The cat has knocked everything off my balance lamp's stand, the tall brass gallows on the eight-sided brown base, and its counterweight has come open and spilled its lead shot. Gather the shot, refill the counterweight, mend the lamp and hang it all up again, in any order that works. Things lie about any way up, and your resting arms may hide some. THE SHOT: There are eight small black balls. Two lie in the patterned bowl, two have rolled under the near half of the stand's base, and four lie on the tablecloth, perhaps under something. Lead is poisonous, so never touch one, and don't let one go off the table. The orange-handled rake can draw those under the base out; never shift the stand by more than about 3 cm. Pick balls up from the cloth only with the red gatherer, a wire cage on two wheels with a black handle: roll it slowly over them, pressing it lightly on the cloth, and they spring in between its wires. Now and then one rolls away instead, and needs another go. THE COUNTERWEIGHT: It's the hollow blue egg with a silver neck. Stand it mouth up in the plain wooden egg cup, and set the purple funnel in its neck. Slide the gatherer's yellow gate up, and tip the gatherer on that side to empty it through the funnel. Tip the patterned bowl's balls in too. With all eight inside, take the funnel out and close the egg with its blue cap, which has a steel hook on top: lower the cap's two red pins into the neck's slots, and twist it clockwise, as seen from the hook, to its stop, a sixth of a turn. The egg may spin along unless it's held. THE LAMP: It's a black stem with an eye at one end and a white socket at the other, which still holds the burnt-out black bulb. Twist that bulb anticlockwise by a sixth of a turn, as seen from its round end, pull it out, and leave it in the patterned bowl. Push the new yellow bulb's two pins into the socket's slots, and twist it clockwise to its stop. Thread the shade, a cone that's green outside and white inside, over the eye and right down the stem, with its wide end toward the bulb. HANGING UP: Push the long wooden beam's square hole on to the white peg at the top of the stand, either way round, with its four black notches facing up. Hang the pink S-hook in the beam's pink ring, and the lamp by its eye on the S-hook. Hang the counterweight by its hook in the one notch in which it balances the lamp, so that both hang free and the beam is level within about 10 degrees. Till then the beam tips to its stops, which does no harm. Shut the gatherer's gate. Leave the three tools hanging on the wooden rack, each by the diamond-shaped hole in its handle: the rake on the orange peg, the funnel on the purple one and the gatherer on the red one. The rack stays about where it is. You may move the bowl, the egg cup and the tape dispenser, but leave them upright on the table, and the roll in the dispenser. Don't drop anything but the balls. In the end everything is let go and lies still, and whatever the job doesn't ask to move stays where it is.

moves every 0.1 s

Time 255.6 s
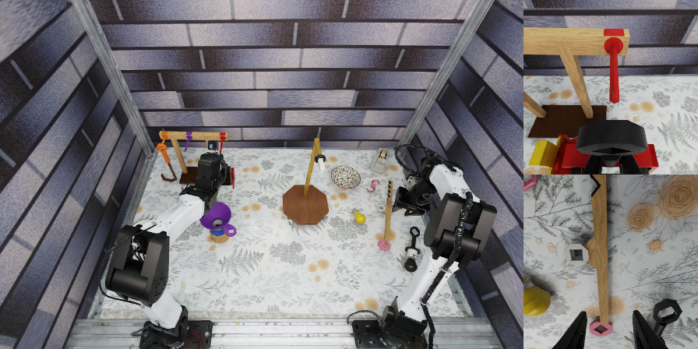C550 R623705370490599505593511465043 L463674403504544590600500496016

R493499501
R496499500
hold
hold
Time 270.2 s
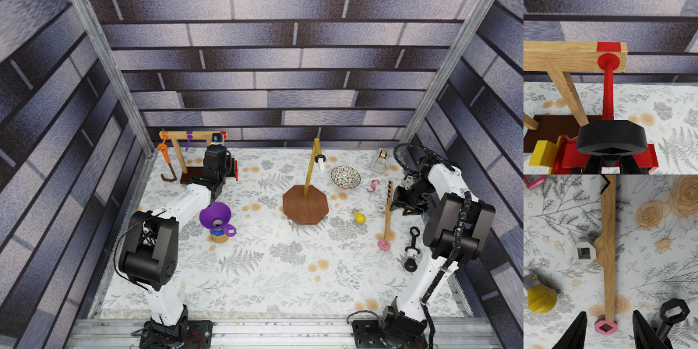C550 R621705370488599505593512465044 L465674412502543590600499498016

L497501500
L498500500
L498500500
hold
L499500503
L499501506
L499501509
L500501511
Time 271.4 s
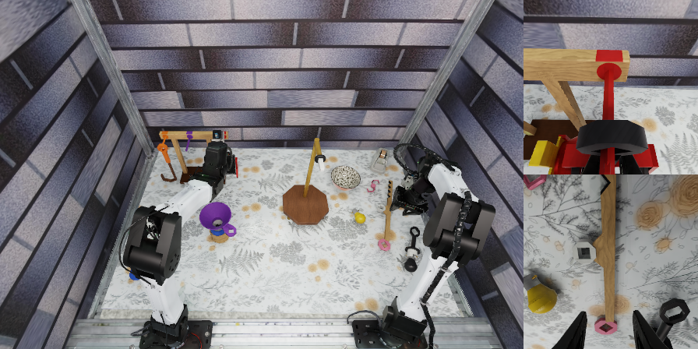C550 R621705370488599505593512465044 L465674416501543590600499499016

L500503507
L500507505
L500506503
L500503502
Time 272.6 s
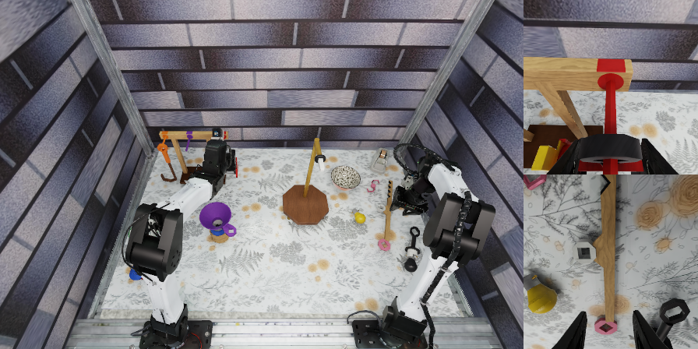C550 R621705370488599505593512465044 L465674418502542591600498499055

L500507498
L499506498
L499505498
L499504499
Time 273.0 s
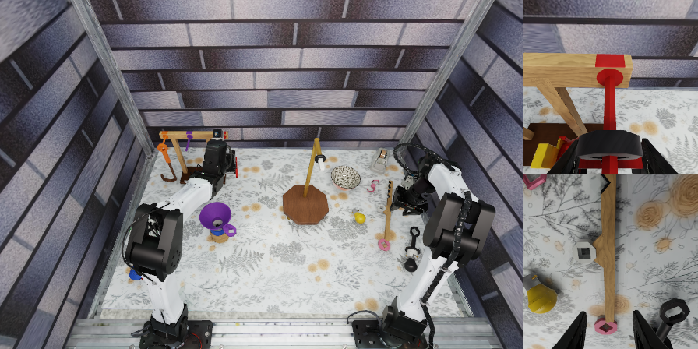C550 R621705370488599505593512465044 L465675418502543590600499498055

L500503499
L500503499
L500502499
L500502500
L500502500
L500502500
L500502500
L500502500
L500502500
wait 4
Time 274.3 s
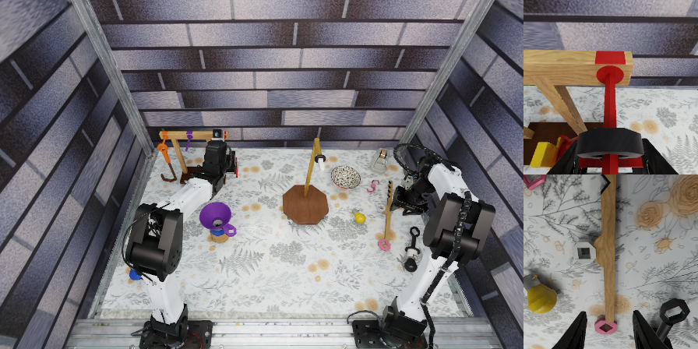C550 R621705370488599505593512465044 L465675418502543590600499498055

hold
hold
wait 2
L499494487500499500500
L499488473500498500500
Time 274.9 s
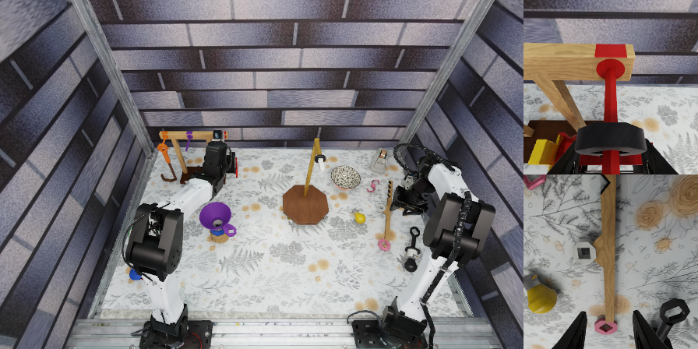C550 R621705370488599505593512465044 L465678416501546589600500498055

L500482463499499501500
L500467460501500502500
L507463461498508509500
L511473461493516518500
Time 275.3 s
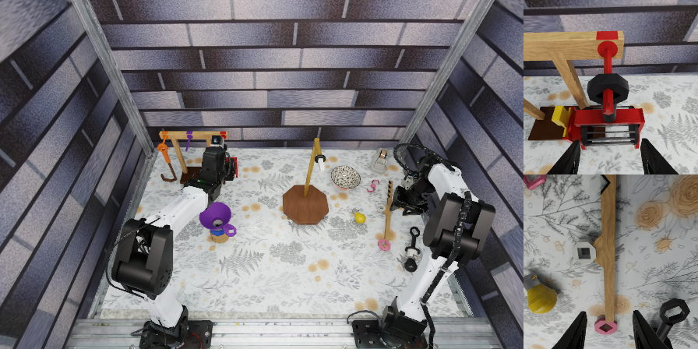C550 R621705370488599505593512465044 L465672405502548588600505495055

L512484458487522525500
L513489455484526528500
L512484453484528529500
L510481452485530528500
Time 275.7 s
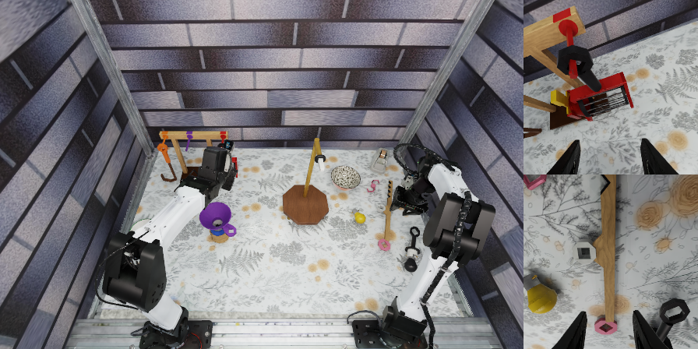C550 R621705370488599505593512465044 L468671394507563578591527470055

L508481450486531527500
L505483448486532527500
L504485447486534526500
L504485447486535525500
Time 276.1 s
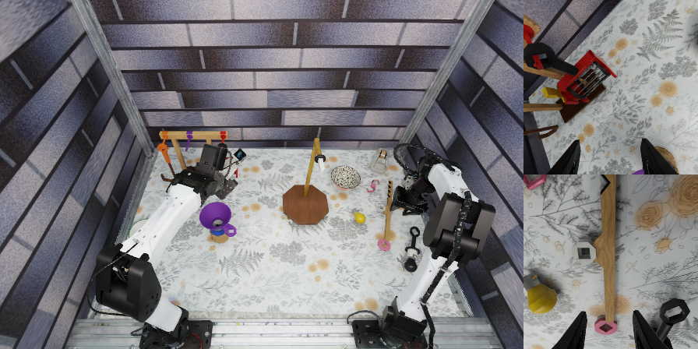C550 R621705370488599505593512465044 L469669381510575565569542441055

L503486447486536523500
L503487447486536522500
L502491448485537521505
L502493449485538520505
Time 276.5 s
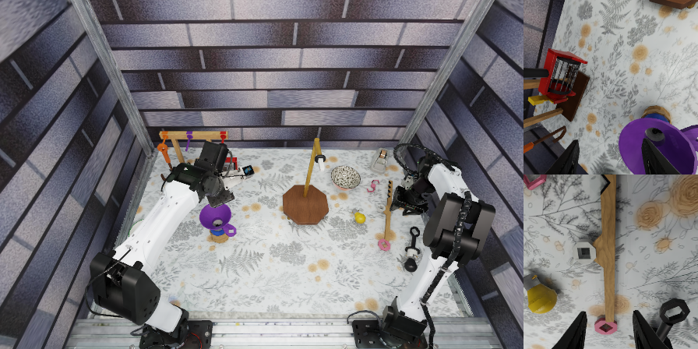C550 R621705370488599505593512465044 L470667369512586550535543417058

L502495451485538519500
L502497453484538518500
L503499456484539517500
L503502458483539516500
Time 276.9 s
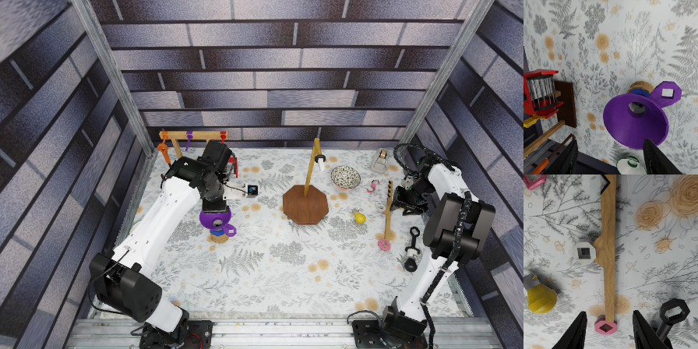C550 R621705370488599505593512465044 L471667359510594534495534406059

L504505460483539515500
L505506462482539514500
L507508467483539512500
L509510470483538511500
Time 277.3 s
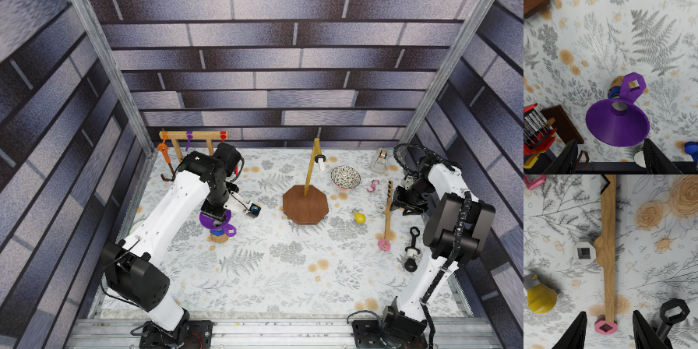C550 R621705370488599505593512465044 L473670352506598517457517411059

L507515473484532509500
L505517475484525508500
L502518481489516505500
L501519485492510503500
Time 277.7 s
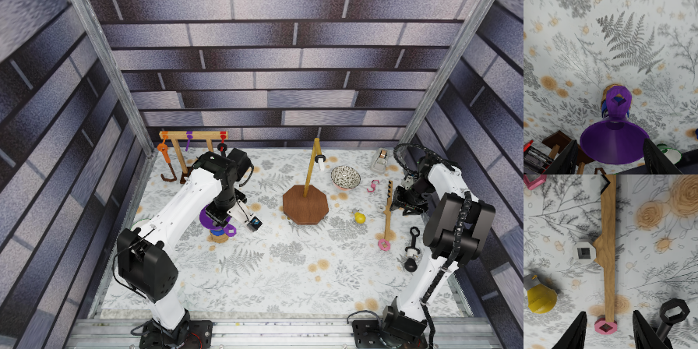C550 R621705370488599505593512465044 L475677349500600505437504422059

L500513488495505501500
L501504491497503500500
L501498492498502499500
L501497491497502499500
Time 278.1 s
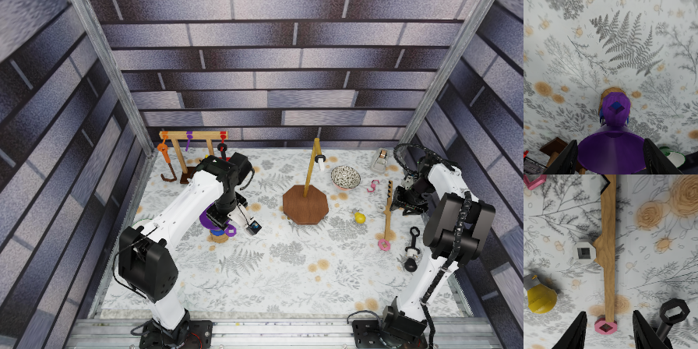C550 R621705370488599505593512465044 L475680349500600504435503424059

L500497490497502500500
L500497489496501500500
L499497489496501500500
L499497491497501500500
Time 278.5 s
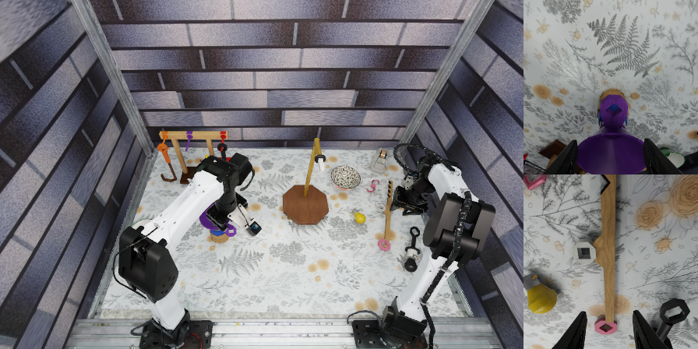C550 R621705370488599505593512465044 L475680347500600502435502424059

L499497494
L500497496
L500497498
L500497500
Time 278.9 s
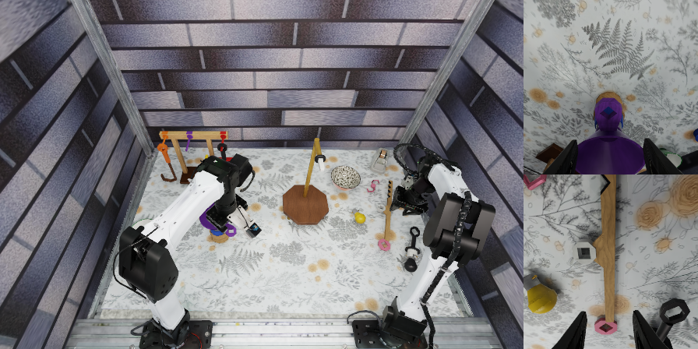C550 R621705370488599505593512465044 L475680346499600500434500425059

L500497501
L500497501
L500498501
hold
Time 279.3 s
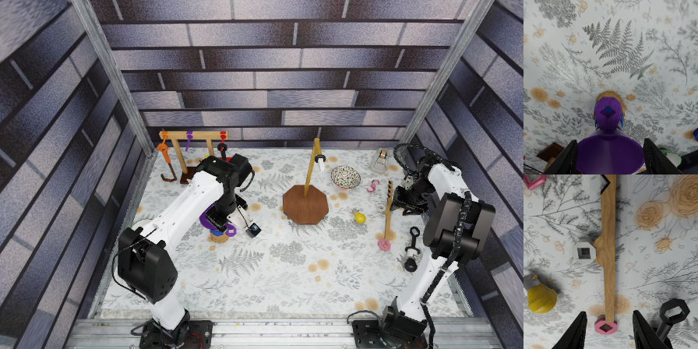C550 R621705370488599505593512465044 L475679346500600501434500425059

hold
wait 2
L501510505502499500500
L502520508503498501500
L501532507503498501500
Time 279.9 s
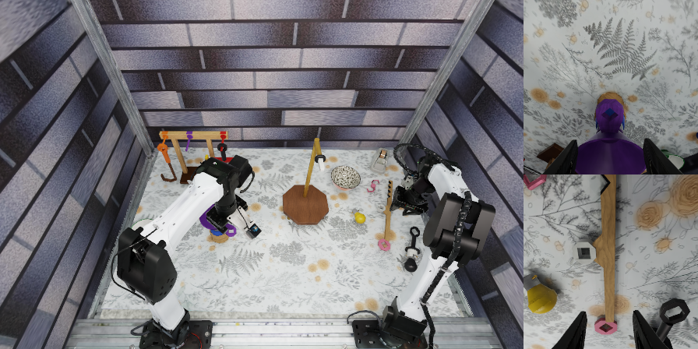C550 R621705370488599505593512465044 L475682346500600501434501425059

L501539506502499502500
L500534505502498502500
L500526505502498502500
L499516506502498502500
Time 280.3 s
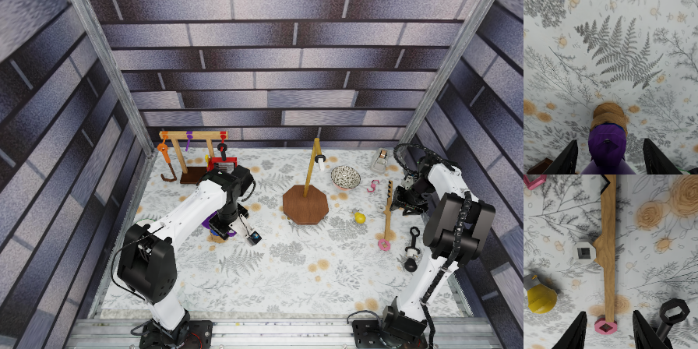C550 R621705370488599505593512465044 L476691345499600500434500425059

L499511505502498502500
L498509504502498502500
L497509502501498503500
L497508501500498503494
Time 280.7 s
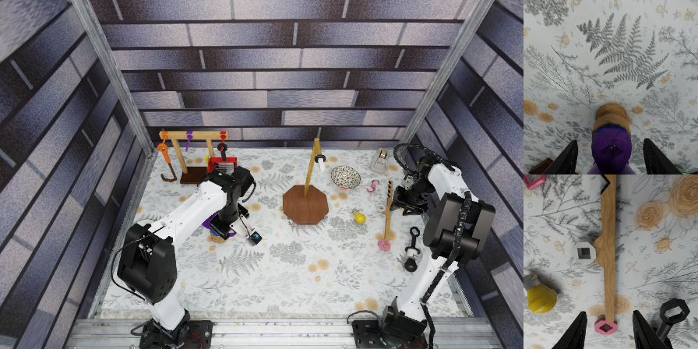C550 R621705370488599505593512465044 L476692346500600502434501425058

L497507501500498503494
L497507501500498502491
L497506500500499502494
L499505500499499501492
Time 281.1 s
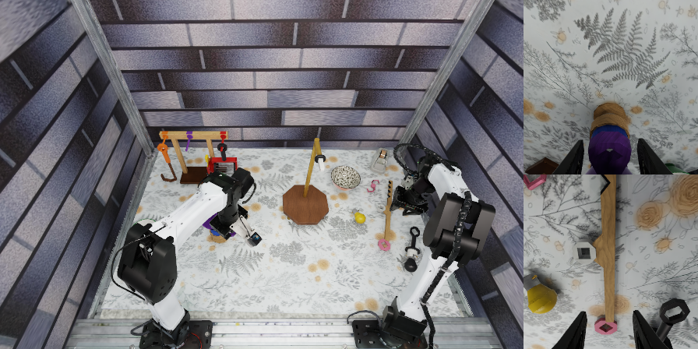C550 R621705370488599505593512465044 L475693346498600502435500424047

L500503501499500501495
L501501500499501500460
L502500500499501499460
L502498499500501499466
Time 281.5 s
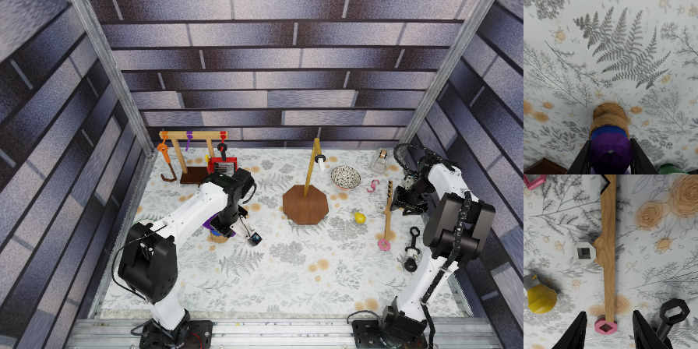C550 R621705370488599505593512465044 L475694346497600502435500424034

L502498499500501499467
L502498499500501499467
L502499500
L501499500
L501499500
L501498500
L501499500
hold
L501499500
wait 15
L500486498499500499490
L499472496498500500490
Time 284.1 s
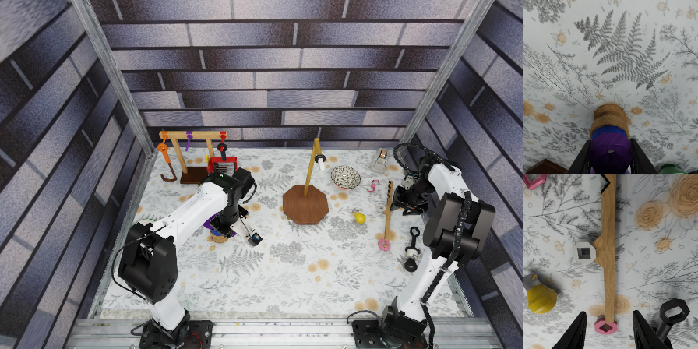C550 R621705370488599505593512465044 L476692346499600502434500424034

L498462500501496499490
L494460502504491499490
L487467504507481498490
L481471507510471495490
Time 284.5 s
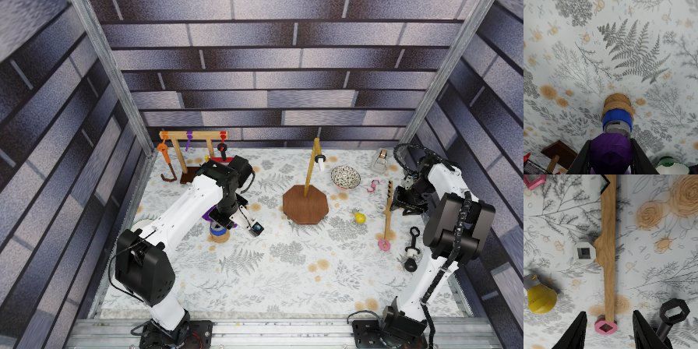C550 R621705370488599505593512465044 L477680348505600507440509420034

L479474512513465492490
L481475516515463489490
L483481519515463487490
L485486523515463485490
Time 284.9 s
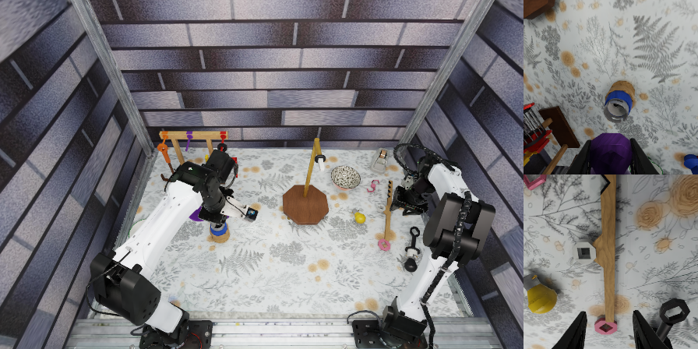C550 R621705370488599505593512465044 L471671351513596524471527408034

L484489528515463483490
L484490532517463481490
L482491537518463480490
L482490540519464479490
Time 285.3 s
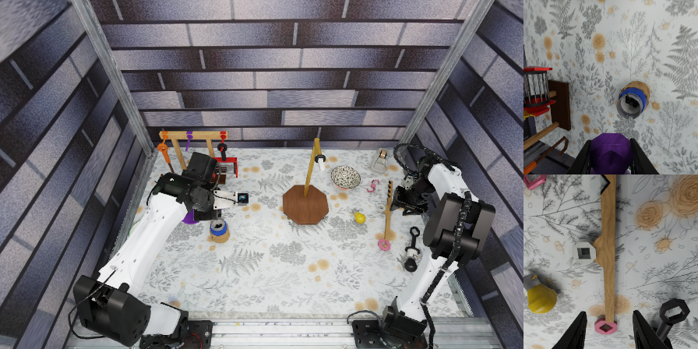C550 R621705370488599505593512465044 L466670357518589541508540409034

L481489544521465478490
L481489546522466477490
L479488548523467476490
L477485550525468475490
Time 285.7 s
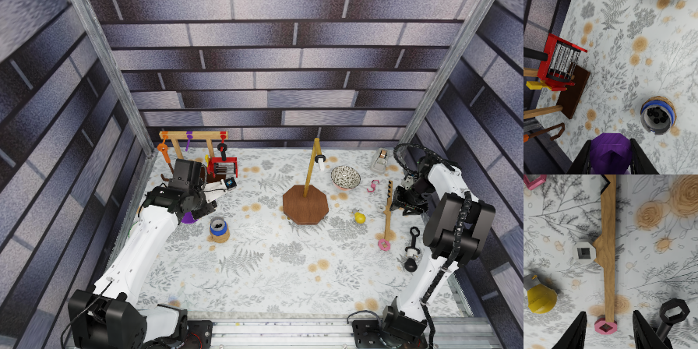C550 R621705370488599505593512465044 L459670366520578560544548424034

L474483551526469473490
L472480551528470473490
L471479551529471472490
L470479551530472472490
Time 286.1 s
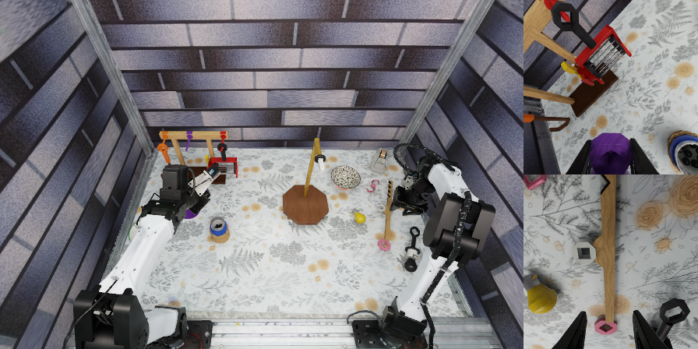C550 R621705370488599505593512465044 L451672377517561577573545448034

L468475549531474471490
L466472548532475470490
L467470544533477469490
L468467540534479469490
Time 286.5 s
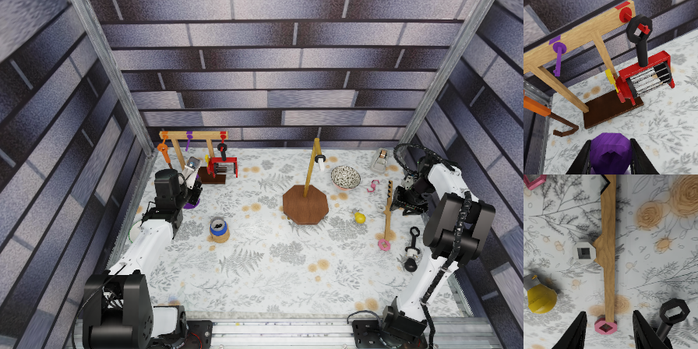C550 R621705370488599505593512465044 L442671388511539591592531475034

L471465537534482469490
L472464535534485469490
L477468533530488474490
L481472531525490478490
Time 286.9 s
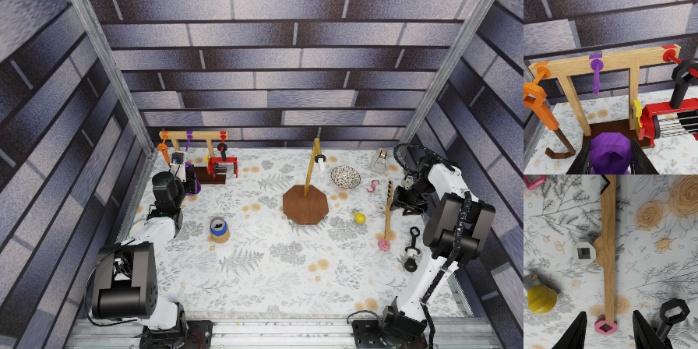C550 R621705370488599505593512465044 L436670399507517598599509491034

L487474526520493485490
L489473524516494491490
L490470518514494495490
L490473512512494496490
